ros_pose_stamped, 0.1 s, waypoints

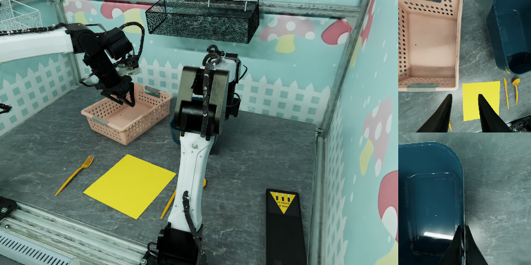R 499 -245 107, 33 14 -93, 12 -99 -10, 4. L 381 41 183, 32 -18 -93, -17 -98 13, 45. Camera -298 -460 656, 76 28 -59, 35 -94 0
right_pose: {position: {x: 0.4986, y: -0.2447, z: 0.1072}, orientation: {x: -0.982, y: -0.051, z: -0.173, w: 0.062}}
right_gripper: {position: 0.0040}
left_pose: {position: {x: 0.3815, y: 0.0411, z: 0.1834}, orientation: {x: 0.980, y: -0.073, z: 0.168, w: 0.078}}
left_gripper: {position: 0.0453}

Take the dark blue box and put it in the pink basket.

right_pose: {position: {x: 0.4632, y: -0.2154, z: 0.1162}, orientation: {x: -0.981, y: -0.006, z: -0.185, w: 0.058}}
right_gripper: {position: 0.0000}
left_pose: {position: {x: 0.4025, y: 0.0083, z: 0.1764}, orientation: {x: 0.976, y: -0.055, z: 0.196, w: 0.079}}
left_gripper: {position: 0.0465}
